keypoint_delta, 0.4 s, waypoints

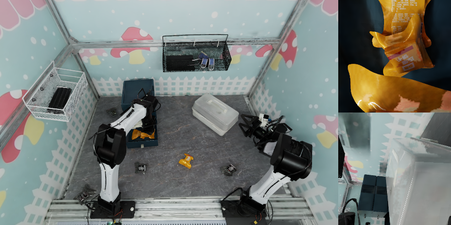R 414 740 534, -58 9 81, 21 98 4, 90. L -110 799 503, 4 100 7, 8 -8 99, 30. Camera 883, 0 78 63, 100 0 0

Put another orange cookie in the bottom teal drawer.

R500500500500500500500500500 L496527506494501477499498538
